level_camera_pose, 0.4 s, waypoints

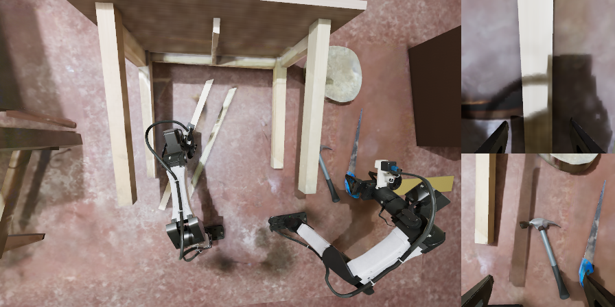R 559 638 -131, -4 89 46, 100 0 8, 92. L -102 922 -13, 10 96 25, 93 0 -37, 61. Camera 944, 12 99 -7, 99 -12 0
R640660217496589546600500508092 L474731247510596525593500463061

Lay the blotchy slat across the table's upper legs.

L474731246510597523593499464060
